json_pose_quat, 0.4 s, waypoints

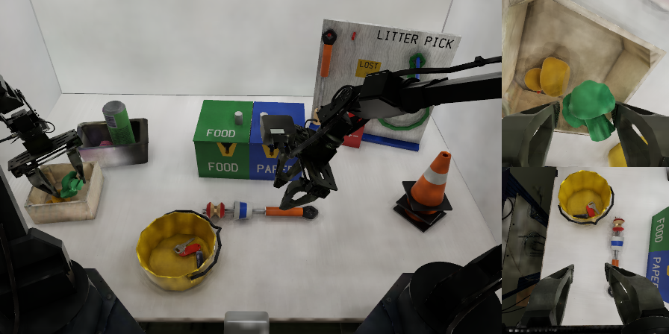R 210 -58 172, -7 50 -86, 99 12 -1, 47. L 328 407 67, -14 -28 -95, 52 -84 17, 55. Camera -257 -6 697, 72 1 -70, 1 -100 0
{"right": {"position": [0.210, -0.058, 0.172], "rotation": [0.198, -0.642, -0.721, -0.169], "gripper": 0.047}, "left": {"position": [0.328, 0.407, 0.067], "rotation": [0.120, 0.952, 0.259, -0.107], "gripper": 0.055}}

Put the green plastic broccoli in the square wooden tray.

{"right": {"rotation": [0.198, -0.642, -0.721, -0.168], "gripper": 0.048}, "left": {"position": [0.328, 0.410, 0.053], "rotation": [0.122, 0.952, 0.261, -0.104], "gripper": 0.051}}
